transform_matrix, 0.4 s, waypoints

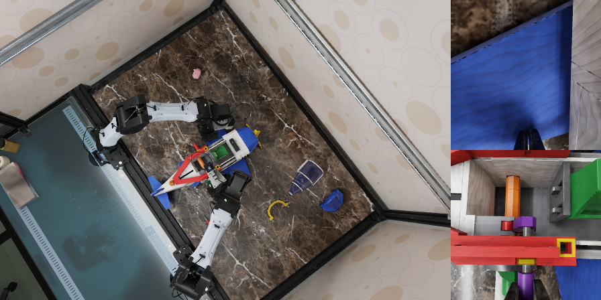R 280 -77 112, 2 51 -86, 100 -5 0, 12. L 355 86 25, -15 -30 -94, -25 -91 33, 3. Camera 262 -157 1346, 9 12 -99, 81 -59 0
right matrix: 0.045 0.999 0.024 0.280 0.858 -0.051 0.511 -0.077 0.511 -0.002 -0.859 0.112; gripper: 0.012
left matrix: 0.957 -0.247 -0.152 0.355 -0.282 -0.912 -0.299 0.086 -0.065 0.329 -0.942 0.025; gripper: 0.003

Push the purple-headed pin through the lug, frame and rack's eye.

right matrix: 0.011 1.000 0.025 0.281 0.816 -0.023 0.578 -0.057 0.578 0.014 -0.816 0.122; gripper: 0.000
left matrix: 0.949 -0.259 -0.177 0.348 -0.302 -0.909 -0.288 0.080 -0.086 0.327 -0.941 -0.003; gripper: 0.001
